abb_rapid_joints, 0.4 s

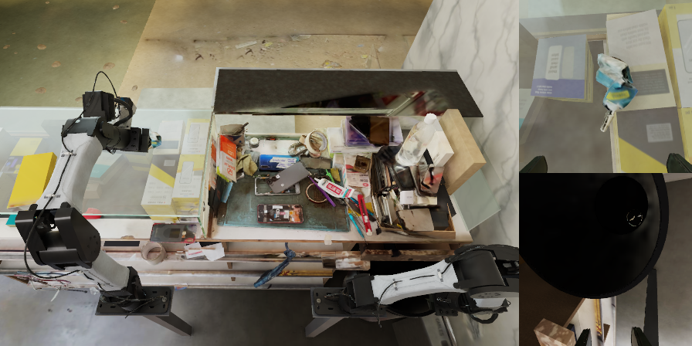R joints -90 128 56 -19 -18 -1, 48 -624 -107, 31 1 -95, -95 0 -31, 29. L joints 5 91 89 -54 5 7, 407 330 251, 57 -4 -82, -6 -100 0, 85. Camera -173 -45 938, 56 0 -83, 1 -100 1
T_ROB_R: MoveAbsJ [-90.5,128.2,56.2,-18.8,-17.9,-0.5], vmax, fine, tool0;
T_ROB_R: g_MoveTo 29.5;
T_ROB_L: MoveAbsJ [4.5,90.6,88.9,-53.6,4.9,6.8], vmax, fine, tool0;
T_ROB_L: g_MoveTo 85.5;

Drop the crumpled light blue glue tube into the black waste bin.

T_ROB_R: g_MoveTo 30.1;
T_ROB_L: MoveAbsJ [2.7,93.6,88.3,-49.1,3.7,5.1], vmax, fine, tool0;
T_ROB_L: g_MoveTo 80.2;
